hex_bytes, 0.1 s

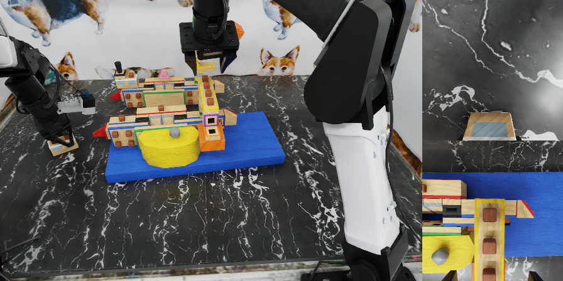R -6 262 515, -5 94 35, 99 0 14, 51. L -378 476 536, 18 98 9, 55 -2 -84, 31. Camera 505, 0 67 74, 100 0 0

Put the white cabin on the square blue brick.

80080080080080080070F8768137477E97F5838FFF
